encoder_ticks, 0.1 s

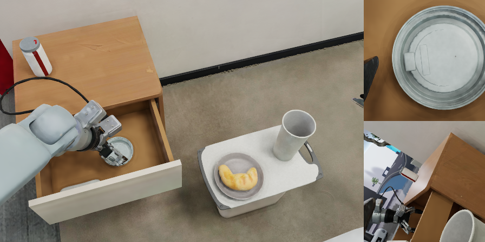R joints -126 19 73 80 107 -26 -66, 414 -490 467, 76 65 0, 38 -44 -82, 101. L joints -36 -54 95 -80 -71 30 26, 592 96 267, 22 -36 -91, -92 -38 -7, 100. Camera 92 77 1134, 51 -18 -84, -34 -94 0
613,2265,2873,2957,3270,1754,1299,101,1637,1429,3126,1139,1237,2390,2344,100

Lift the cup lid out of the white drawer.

613,2265,2873,2957,3270,1754,1299,101,1634,1420,3149,1143,1220,2373,2335,99
